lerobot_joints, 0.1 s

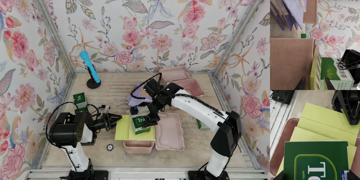R joints 44 105 97 -66 -31 -60, 226 36 203, -19 54 -82, 95 32 -1, 67. L joints 3 104 16 83 74 -86, 278 153 131, 31 -95 -3, 3 -2 100, 24. Camera -128 67 886, 63 0 -78, 0 -100 0
{"right_j1.pos": 44.0, "right_j2.pos": 104.8, "right_j3.pos": 97.1, "right_j4.pos": -66.1, "right_j5.pos": -31.4, "right_j6.pos": -60.2, "right_grip.pos": 72, "left_j1.pos": 2.7, "left_j2.pos": 104.2, "left_j3.pos": 15.8, "left_j4.pos": 82.9, "left_j5.pos": 73.8, "left_j6.pos": -86.1, "left_grip.pos": 26}

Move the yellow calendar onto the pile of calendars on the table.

{"right_j1.pos": 44.0, "right_j2.pos": 104.8, "right_j3.pos": 97.1, "right_j4.pos": -66.1, "right_j5.pos": -31.4, "right_j6.pos": -60.2, "right_grip.pos": 69, "left_j1.pos": 2.7, "left_j2.pos": 104.2, "left_j3.pos": 15.8, "left_j4.pos": 82.9, "left_j5.pos": 73.8, "left_j6.pos": -86.3, "left_grip.pos": 0}
